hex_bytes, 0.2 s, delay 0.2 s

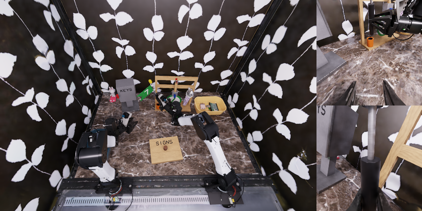R 9 726 684, -68 -10 73, 72 -32 62, 22. L -159 767 506, 62 26 74, 77 -1 -64, 43. Camera 873, 1 77 64, 100 -1 0

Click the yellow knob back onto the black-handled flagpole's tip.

7FE7FB7FB800800800E788037FA7FE7FC80780788B
